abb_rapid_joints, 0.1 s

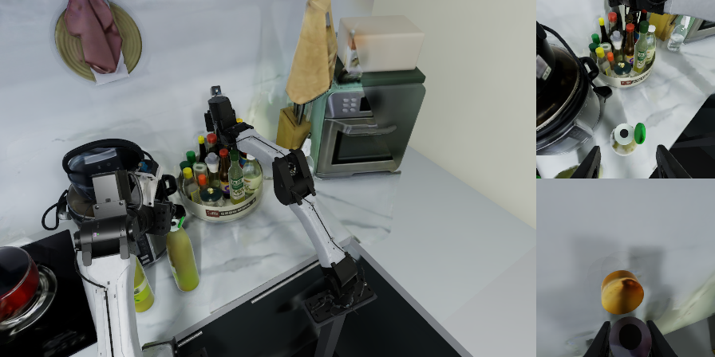R joints 14 138 132 -10 25 6, 681 -150 276, 95 -19 -24, -20 -98 0, 31. L joints -12 56 87 -70 20 15, 217 142 373, 64 -49 -59, -61 -79 0, 49. Camera -370 167 973, 65 -32 -68, -44 -90 0
T_ROB_R: MoveAbsJ [14.5,137.7,131.7,-9.5,24.9,5.9], vmax, fine, tool0;
T_ROB_R: g_MoveTo 31.4;
T_ROB_L: MoveAbsJ [-12.5,56.2,86.9,-69.7,19.9,15.3], vmax, fine, tool0;
T_ROB_L: g_MoveTo 48.9;

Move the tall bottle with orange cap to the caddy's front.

T_ROB_R: MoveAbsJ [14.6,139.2,141.5,-17.3,25.1,5.8], vmax, fine, tool0;
T_ROB_R: g_MoveTo 0.0;
T_ROB_L: g_MoveTo 49.2;
